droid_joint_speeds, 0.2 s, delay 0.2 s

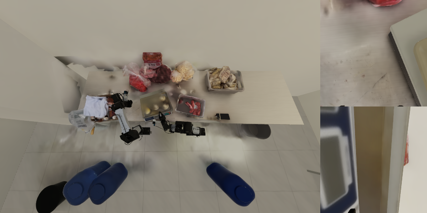R joints 84 126 43 81 60 -85, 192 93 104, 92 39 -2, 4 -5 100, 33. L joints 27 72 73 -65 16 30, 275 399 230, 48 -6 -87, -11 -99 1, 50. Camera -30 58 1085, 29 3 -96, 1 -100 -3

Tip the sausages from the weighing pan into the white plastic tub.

[0.00, 0.00, 0.02, 0.09, -0.01, -0.01, 0.26, 0.00, 0.00, 0.00, 0.00, 0.00, 0.00, 0.47]
